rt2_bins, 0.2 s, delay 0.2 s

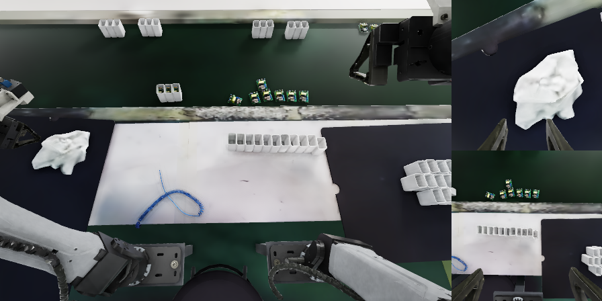R 271 -237 354, 46 3 -89, 2 -100 -2, 93. L 303 499 96, 24 -10 -96, -38 -92 0, 43. Camera 50 4 602, 37 -1 -93, -2 -100 1

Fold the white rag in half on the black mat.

0 128 128 128 128 128 128 0 128 130 122 129 129 127 141
